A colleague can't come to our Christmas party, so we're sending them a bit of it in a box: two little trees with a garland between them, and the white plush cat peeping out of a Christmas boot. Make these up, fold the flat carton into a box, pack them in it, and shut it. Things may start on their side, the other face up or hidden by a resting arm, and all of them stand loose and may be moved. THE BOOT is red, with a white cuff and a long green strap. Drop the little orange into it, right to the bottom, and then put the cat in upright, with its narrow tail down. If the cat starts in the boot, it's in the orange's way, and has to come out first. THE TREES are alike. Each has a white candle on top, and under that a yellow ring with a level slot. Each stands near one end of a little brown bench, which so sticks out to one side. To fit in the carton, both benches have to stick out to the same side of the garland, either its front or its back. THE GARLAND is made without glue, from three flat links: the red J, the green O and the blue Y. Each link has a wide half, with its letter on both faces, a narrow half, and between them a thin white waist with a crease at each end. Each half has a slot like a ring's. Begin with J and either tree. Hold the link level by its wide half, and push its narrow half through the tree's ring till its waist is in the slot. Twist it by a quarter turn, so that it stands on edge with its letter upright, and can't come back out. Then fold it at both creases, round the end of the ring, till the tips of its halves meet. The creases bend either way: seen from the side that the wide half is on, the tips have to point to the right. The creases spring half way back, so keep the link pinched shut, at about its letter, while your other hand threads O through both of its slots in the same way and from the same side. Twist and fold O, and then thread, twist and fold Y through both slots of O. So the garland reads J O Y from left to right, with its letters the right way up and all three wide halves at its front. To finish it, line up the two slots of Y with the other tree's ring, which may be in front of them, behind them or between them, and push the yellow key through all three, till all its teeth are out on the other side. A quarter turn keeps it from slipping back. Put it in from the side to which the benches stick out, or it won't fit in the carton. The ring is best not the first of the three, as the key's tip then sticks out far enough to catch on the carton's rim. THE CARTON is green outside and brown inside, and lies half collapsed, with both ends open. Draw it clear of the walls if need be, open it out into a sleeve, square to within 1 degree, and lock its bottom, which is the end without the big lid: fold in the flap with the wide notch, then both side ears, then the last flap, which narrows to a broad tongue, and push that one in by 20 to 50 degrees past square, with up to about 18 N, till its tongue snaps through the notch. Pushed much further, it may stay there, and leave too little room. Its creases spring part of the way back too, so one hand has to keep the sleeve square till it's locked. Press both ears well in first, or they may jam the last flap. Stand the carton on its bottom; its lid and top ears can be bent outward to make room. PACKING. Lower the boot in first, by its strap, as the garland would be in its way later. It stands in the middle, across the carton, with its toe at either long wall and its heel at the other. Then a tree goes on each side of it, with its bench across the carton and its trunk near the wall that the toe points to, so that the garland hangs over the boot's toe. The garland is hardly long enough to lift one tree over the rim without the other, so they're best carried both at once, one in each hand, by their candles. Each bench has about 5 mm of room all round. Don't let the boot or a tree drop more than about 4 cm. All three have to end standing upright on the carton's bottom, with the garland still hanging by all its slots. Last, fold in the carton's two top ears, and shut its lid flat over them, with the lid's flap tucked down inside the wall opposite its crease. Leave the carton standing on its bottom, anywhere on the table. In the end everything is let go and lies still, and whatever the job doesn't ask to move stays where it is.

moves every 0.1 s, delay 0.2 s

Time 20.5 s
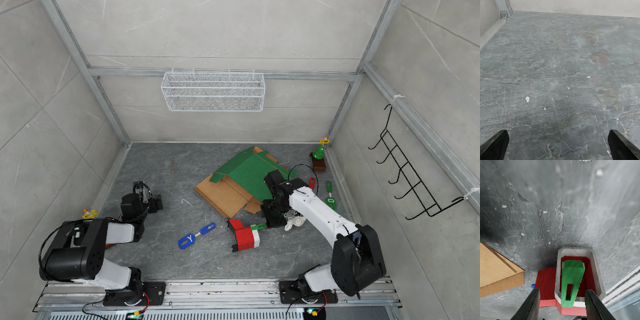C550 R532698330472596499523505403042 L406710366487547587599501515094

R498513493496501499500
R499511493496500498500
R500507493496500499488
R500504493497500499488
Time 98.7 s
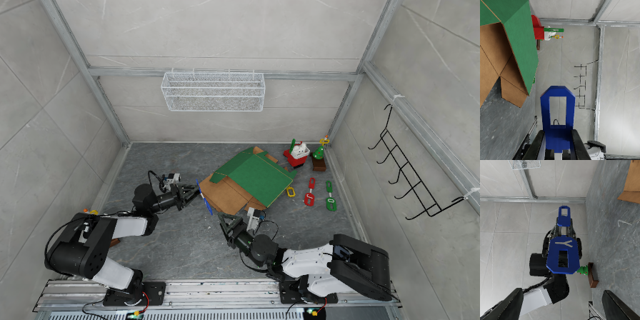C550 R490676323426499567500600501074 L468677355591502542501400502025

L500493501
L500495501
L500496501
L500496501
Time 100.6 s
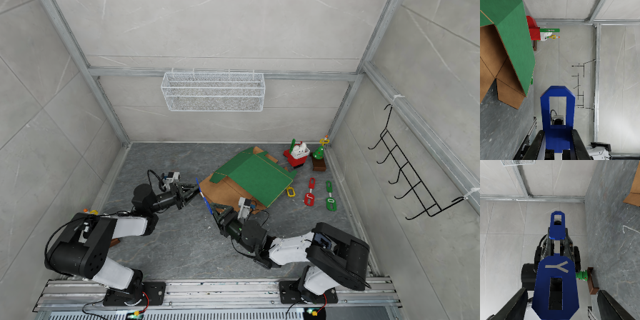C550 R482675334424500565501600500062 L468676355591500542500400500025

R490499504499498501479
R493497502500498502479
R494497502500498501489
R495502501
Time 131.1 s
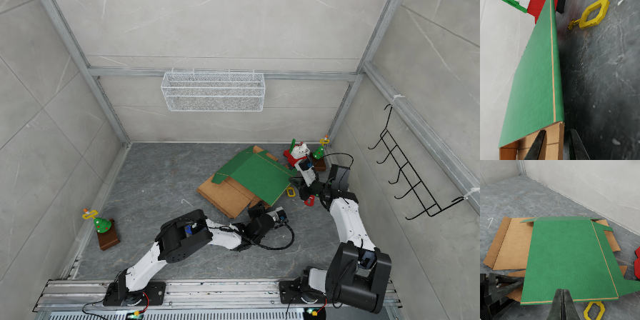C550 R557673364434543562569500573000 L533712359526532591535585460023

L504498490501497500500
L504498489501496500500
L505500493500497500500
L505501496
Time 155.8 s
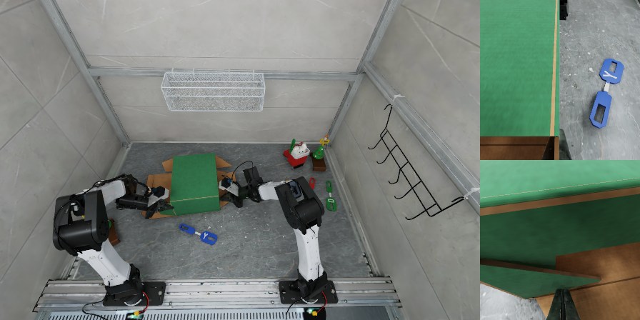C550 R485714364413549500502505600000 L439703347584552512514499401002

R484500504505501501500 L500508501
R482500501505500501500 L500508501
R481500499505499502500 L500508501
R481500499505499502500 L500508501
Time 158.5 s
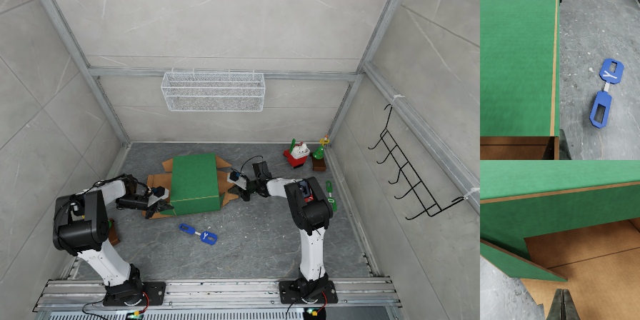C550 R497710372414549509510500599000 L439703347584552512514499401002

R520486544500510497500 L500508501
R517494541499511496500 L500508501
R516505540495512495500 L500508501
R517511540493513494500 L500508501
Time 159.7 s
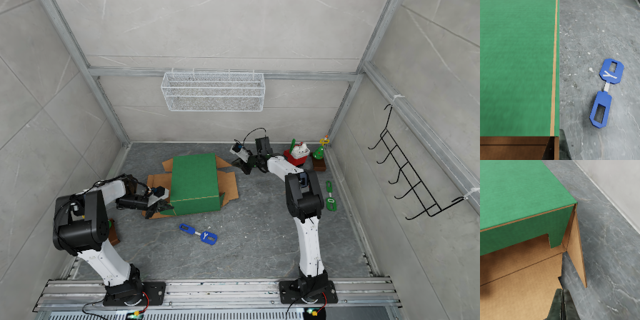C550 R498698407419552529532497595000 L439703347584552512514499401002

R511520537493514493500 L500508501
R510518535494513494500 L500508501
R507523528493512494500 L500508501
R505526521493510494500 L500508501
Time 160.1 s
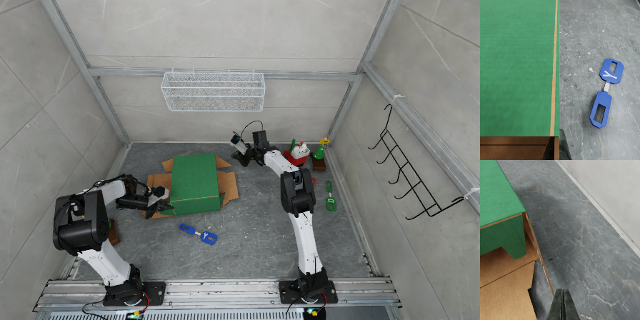C550 R498699420424554536542497591000 L439703347584552512514499401002

R502527519494509494500 L500508501
R503528512494508495500 L500508501
R505527507495507495500 L500508501
R507525505496506496500 L500508501
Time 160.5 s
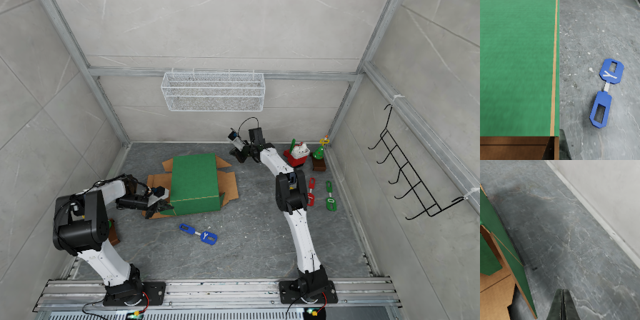C550 R494702424427556538545499589000 L439703347584552512514499401002

R507522506497505496500 L500508501
R506523506498505496500 L500508501
R506523507498505497500 L500508501
R505521507499504497500 L500508501
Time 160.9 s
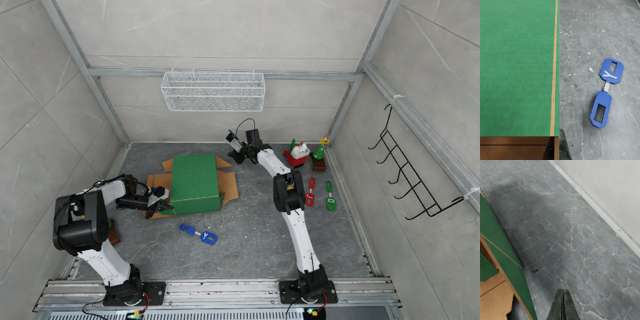C550 R493705423428558537546501589000 L439703347584552512514499401002

R507517508500504497500 L500508501
R509515508500504497500 L500508501
R510512509501504497500 L500508501
R510510509501504498500 L500508501
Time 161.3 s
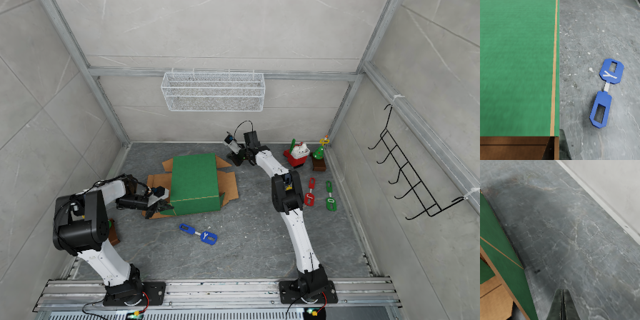C550 R491708423428559536546502589000 L439703347584552512514499401002

R510510509501504498500 L500508501
R510510509501504498500 L500508501
R511510508500504497500 L500508501
R511511508500504497500 L500508501
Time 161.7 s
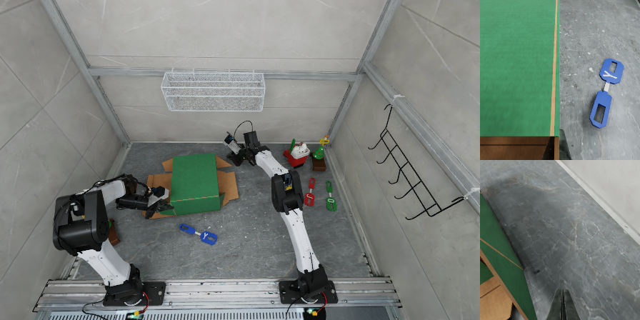C550 R491708423428559537546501589000 L439703347584552512514499401002

R511511508500504497500 L500508501
R511511508500504497500 L500508501
R511511508500504497500 L500508501
R511511508500504497500 L500508501
R510510507500504498500 L500508501
R508507505500503498500 L500508501
R505503503 L500508501
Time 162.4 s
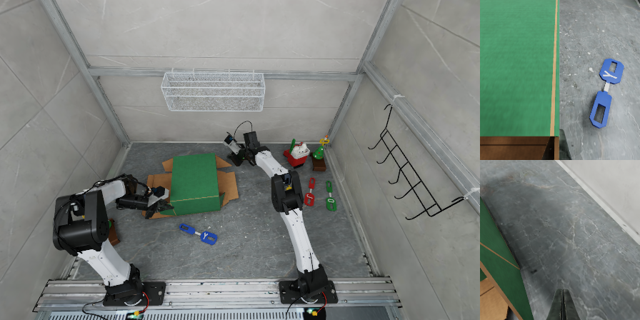C550 R492710424430560538548501588000 L439703347584552512514499401002

R504502503 L500508501
R504501502 L500508501
R504501502 L500508501
R503501502 L500508501
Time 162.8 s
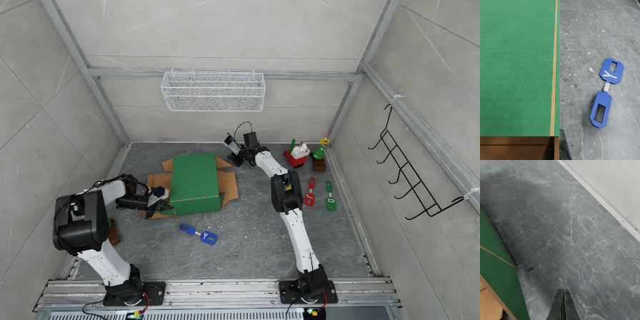C550 R492710424431561539549500587000 L439703347584552512514499401002

R503501502 L500508501
R503501502 L500508501
R503501502 L500508501
R503501502 L500508501
R503501502 L500508501
R503501502 L500508501
R503500501 L500508501
R502500501 L500508501
R495503499 L500508501
R489507497 L500508501
R483511495 L500508501
R479516492 L500508501
R481517491 L500508501
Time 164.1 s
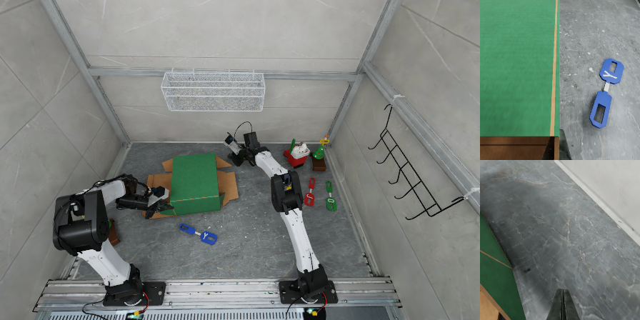C550 R492710425431560541550499587000 L439703347584552512514499401002

R488514492 L500508501
R498510486 L500508501
R506507479 L500508501
R507504470499498501500 L500508501
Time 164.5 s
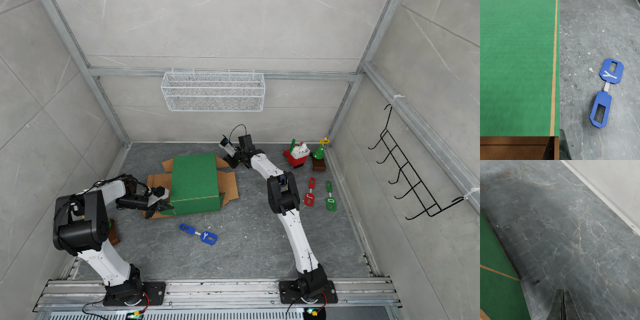C550 R487714423431560540549499587000 L439703347584552512514499401002

R504484471503496503500 L500508501
R498480470504491504500 L500508501
R492480470505487506500 L500508501
R484480469505483507500 L500508501
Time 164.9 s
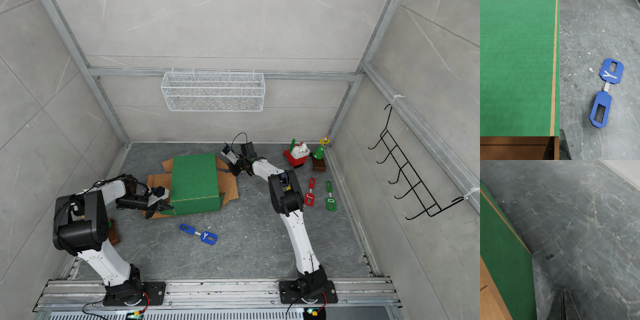C550 R491720415431562538549502587000 L439703347584552512514500401002

R479480467505481508500 L500508501
R473479468505480508500 L500508501
R467479468504480508500 L500508501
R461479472503483507500 L500508501
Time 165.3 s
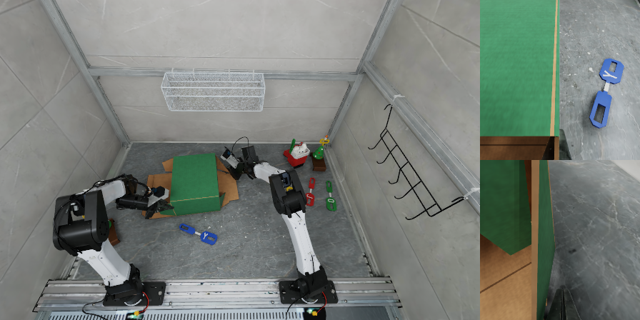C550 R489720409425558531539501592000 L439703347584552512514500401002

R456480473502484507500 L500508501
R449480474501485507500 L500508501
R447484477500487506500 L500508501
R461492481499490505500 L500508501
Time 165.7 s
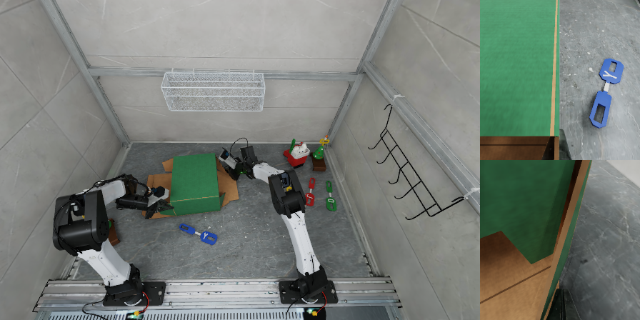C550 R482716407421555528532498595000 L439703347584552512514500401002

R468492482498491504500 L500508501
R472492480498491504500 L500508501
R473492479498491504500 L500508501
R487488479499491504500 L500508501
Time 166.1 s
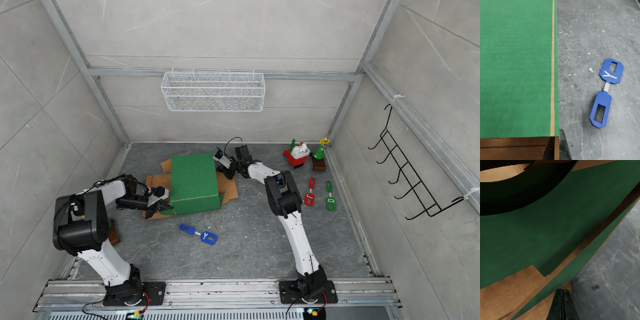C550 R479716408421554528531498595000 L439703347584552512514499401002

R500485479499491504500 L500508501
R512481480499491505500 L500508501
R524476481499492505500 L500508501
R532470486500493504500 L500508501
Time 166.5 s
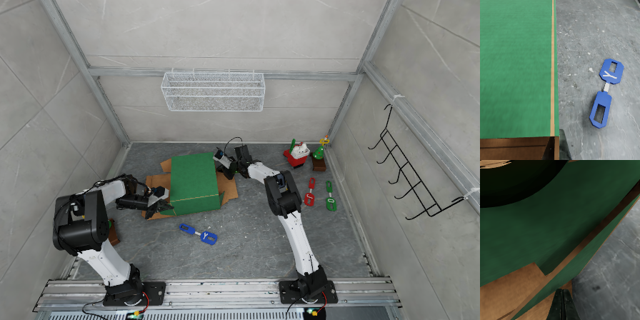C550 R480717407420554525529499596000 L439703347584552512514499401002

R538464490502494504500 L500508501
R539464482503493505500 L500508501
R536469470503491505500 L500508501
R521476469502491504500 L500508501
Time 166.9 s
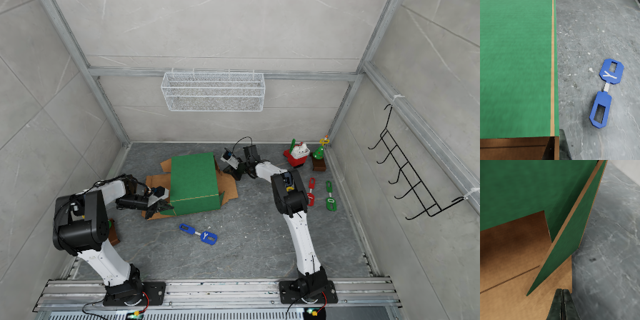C550 R492714406418553523528501596000 L439703347584552512514499401002

R516478465502490505500 L500508501
R514480460503489506500 L500508501
R518482453502489506500 L500508501
R522478455504489507500 L500508501
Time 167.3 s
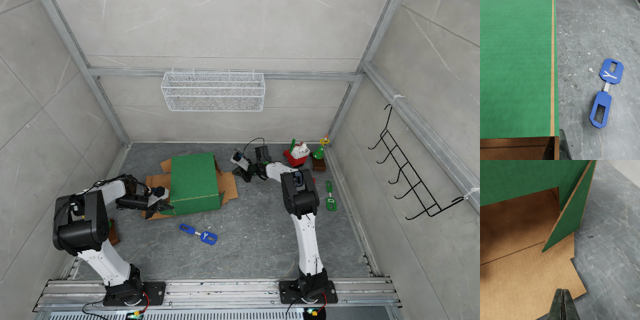C550 R500713397416552518522503597000 L439703347584552512514499401002

R524476458506489508500 L500508501
R522477457506489508500 L500508501
R519483457505489508500 L500508501
R516488459504489507500 L500508501
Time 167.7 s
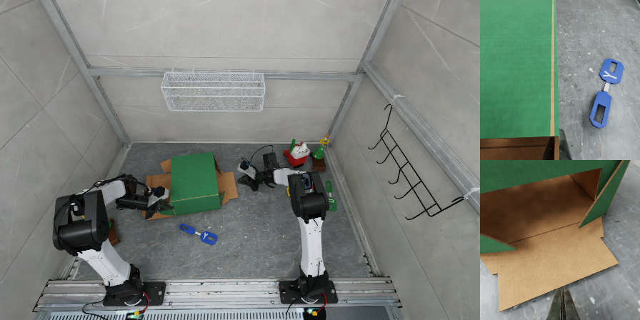C550 R509713385414549513516503599000 L439703347584552512514499401002

R510489467503491506500 L500508501
R504495476502493505500 L500508501
R499499482502494505500 L500508501
R497502486501495504500 L500508501
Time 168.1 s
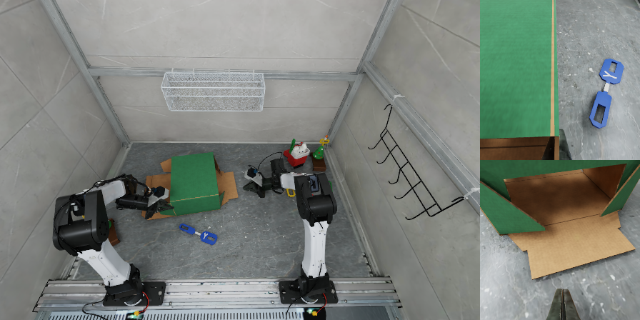C550 R513714378412546509510501599000 L439703347584552512514499401002

R497501488501496504500 L500508501
R497505488500496504500 L500508501
R497508487498497504500 L500508501
R497511487497497503500 L500508501
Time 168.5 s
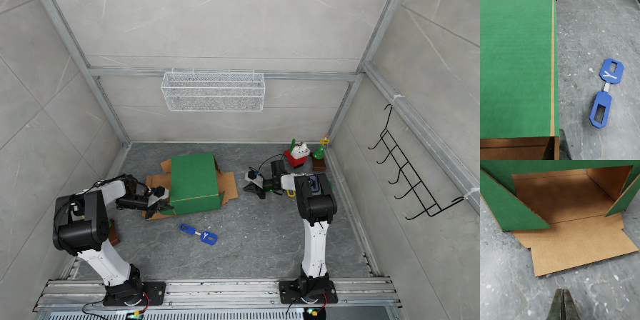C550 R513715378411545509509497600000 L439703347584552512514499401002

R497510487497497503500 L500508501
R498509488497497503500 L500508501
R498508488497497503500 L500508501
R498507487497497503500 L500508501
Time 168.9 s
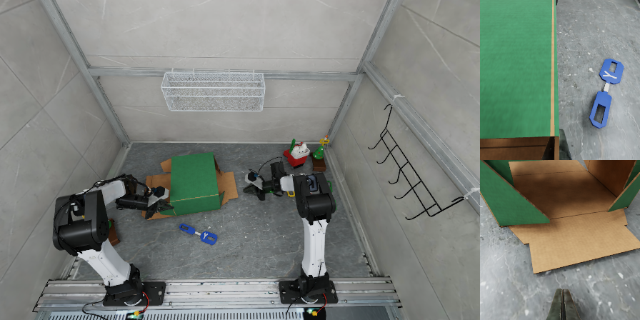C550 R513718378411545509509497600000 L439703347584552512514499401002

R498504487497497503500 L500508501
R498501487498497503500 L500508501
R498500487497497503500 L500508501
R498500487497497503500 L500508501
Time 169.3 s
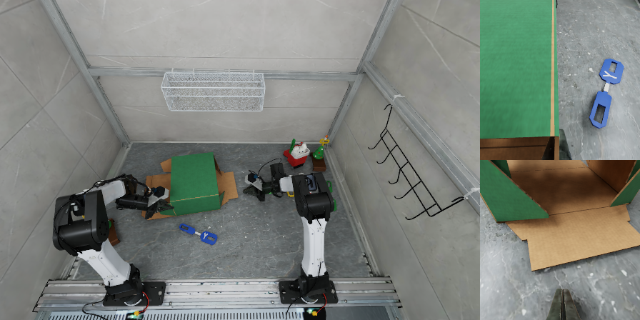C550 R513720378411545509509497600000 L439703347584552512514499401002

R498501487497497503500 L500508501
R498501487497497503500 L500508501
R498500487497497503500 L500508501
R498500486497497503500 L500508501
R499501486497497503500 L500508501
R499501486497497503500 L500508501
R498500487497497503500 L500508501
R498500487497497503500 L500508501
R498500487497497503500 L500508501
R498500487496497503500 L500508501
R498500487496497503500 L500508501
R498500487496497503500 L500508501
R498500487496497503500 L500508501
R498500487496497503500 L500508501
R499501487496498503500 L500508501
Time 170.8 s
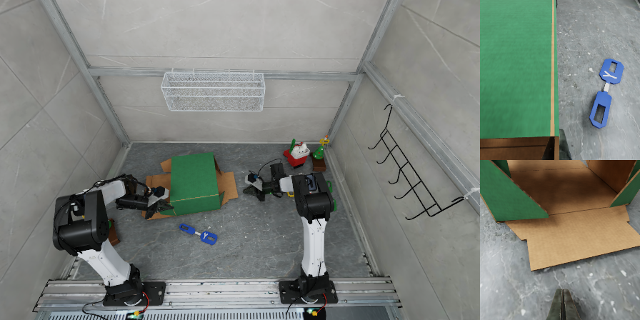C550 R513719378411545509508497600000 L439703347584552512514499401002

R499501490497499502500 L500508501
R500500494 L500508501
R500500497 L500508501
L500508501
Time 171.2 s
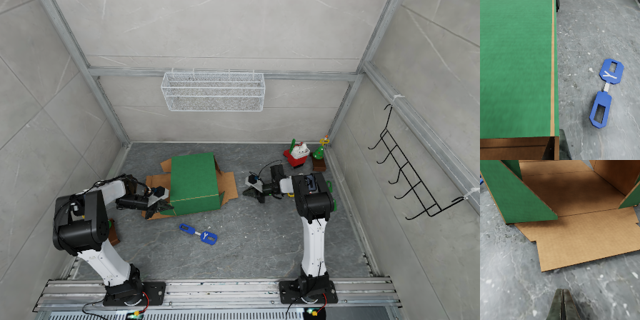C550 R513720375410542506506500600000 L439703347584552512514499401002

L500508501
L500508501
L500508501
L499505501501502500499
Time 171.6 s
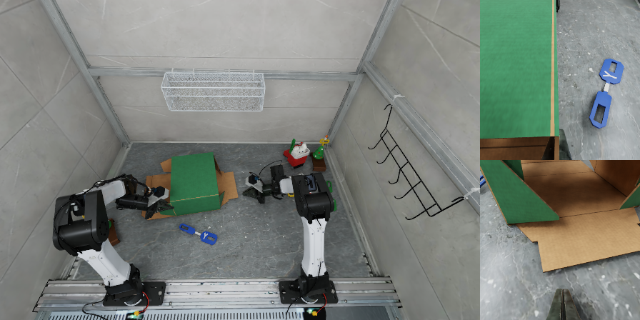C550 R513720375409542506506499600000 L439703347584552512514499401002

L498501502501502499499
L497498502500502497499
L496495503499501496499
L495493503499500494499
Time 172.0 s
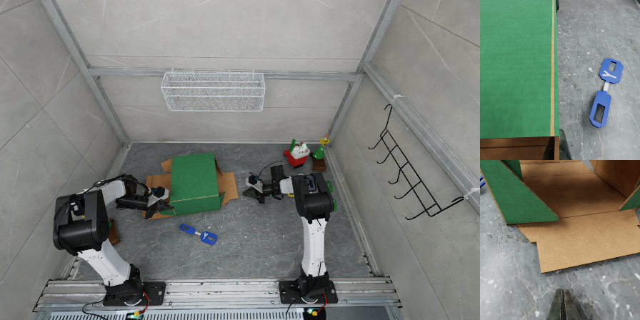C550 R512720375409541506506499600000 L439703347585552510513499401002

L495490503499499493499
L496490504500499494499
L497491506501498494499
L498491508502498494499
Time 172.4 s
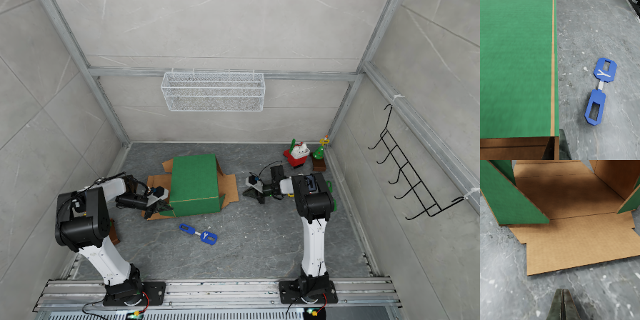C550 R513720375409541506506500600000 L438703346585552506510496401002

L498491510503497495499
L497491511504497495499
L498491511504497495499
L498491511504497495499
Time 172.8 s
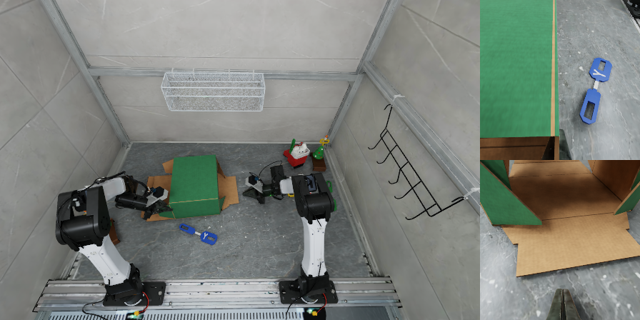C550 R513720375409542506507500600000 L438703345585552505509494401002

L498491511504497495499
L497491512504497495499
L497491512505497495499
L498491512505497495499
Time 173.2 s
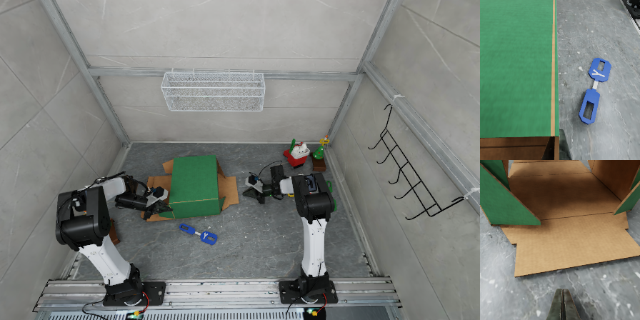C550 R513720375410542506507500600000 L438703345585552504509493401002

L498491512505497495499
L498491512505497495499
L498491512505497495499
L498491512505497495499
L498491512505497495499
L499491512505497495499
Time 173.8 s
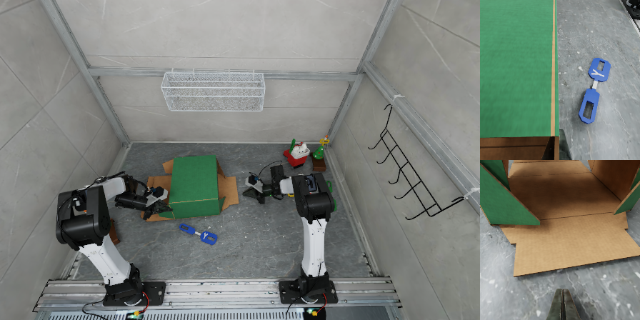C550 R513720375410542506507500600000 L438703345585552504509493401002

L500491511506497495499
L501492510506498496499
L501492509506498496499
L501492509506498497499
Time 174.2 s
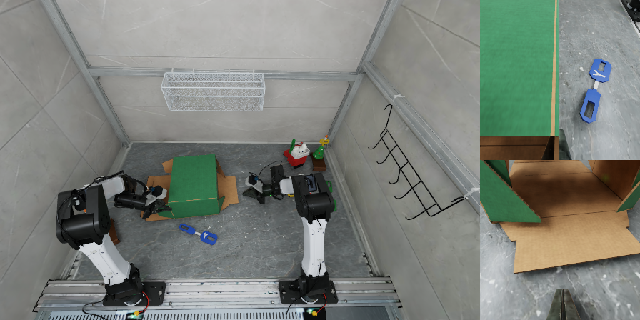C550 R513720375410542506507500600000 L438702345586551505510492401002

L501492509506498497499
L501492509506498497499
L501492509506498497499
L501492509506498497499
L501493508506499497499
L501494507505499498499
L501495505504500498499
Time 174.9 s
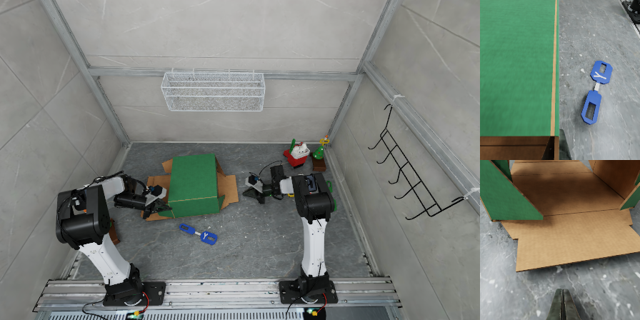C550 R513720375410542506507500600000 L438702346587549506511493401002

L501496504504500499499
L501496504504500499499
L501496504504500499499
L501496504503500499499
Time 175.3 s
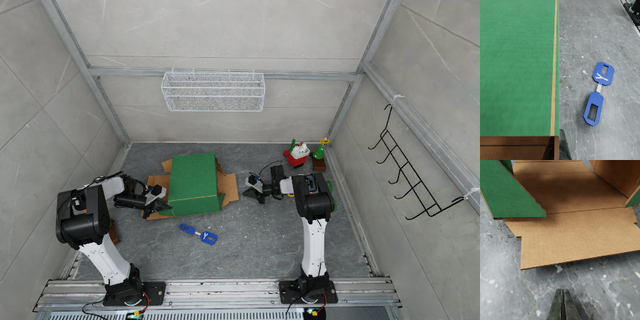C550 R513720375410542506507500600000 L438702347587549507512494401002

L501496503503500499499
L501496503503500499499
R497500499500499500500 L501496503503500499499
R494501497500498500500 L500496503503500499499
R491502495 L501496503503500499499
R488503493500497500500 L501496503503500500499
R484503493500497500500 L500497503
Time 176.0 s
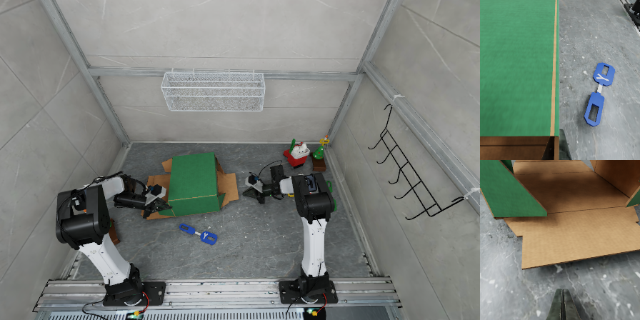C550 R512720374410543506507500600000 L438701347587548507512494401002

R482503493 L500497502
R482503493 L500497502
R484503494 L500497502
R486502495 L500497502
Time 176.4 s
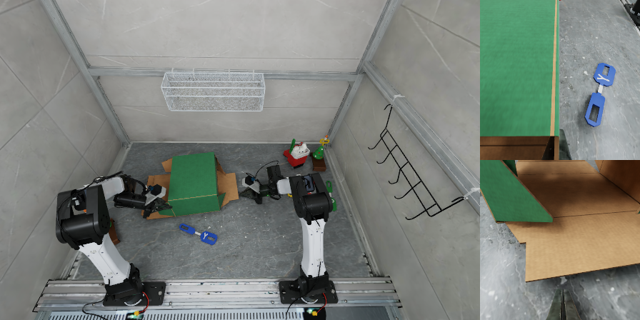C550 R508720373410543504504499600000 L438701347587548508512494401002

R488503495 L501497502
R488503494 L500497502
R486502493 L501497501
R486502492 L501497501
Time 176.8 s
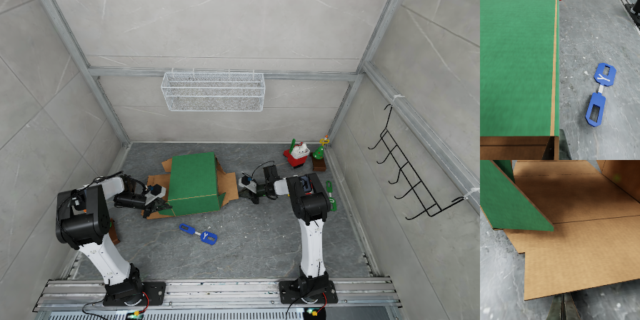C550 R505720374410544505505500600000 L438701347587548508512495401002

R489503492 L501497501
R492503492 L501497501
R494503492499498502500 L501497501
R494503492499498502500 L501497501
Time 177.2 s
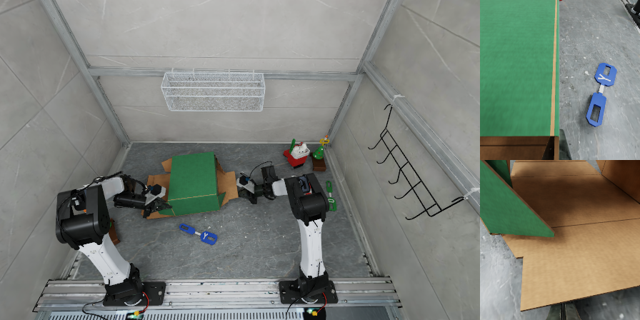C550 R504720374410544506506499600000 L438701347587548508512495401002

R494503492499497502500 L501497501
R494503492499497502500 L501497501
R494503492499497502500 L501497500
R494502492499497502500 L501498500
